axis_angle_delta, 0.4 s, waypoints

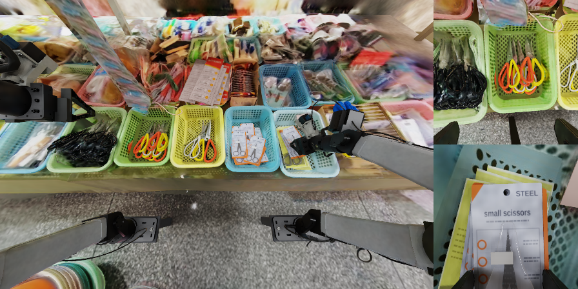R 323 -376 68, 49 6 -87, 32 -94 12, 64. L 277 353 328, 47 -2 -88, -2 -100 2, 92. Camera 54 -11 575, 46 0 -89, -1 -100 -1

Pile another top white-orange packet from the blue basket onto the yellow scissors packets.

right position: 0.2 0.0 -0.1; rotation: -0.04 -0.41 0.91 0.2; gripper: 5.9
left position: 0.0 0.0 0.0; rotation: -0.11 -0.99 0.00 0.1
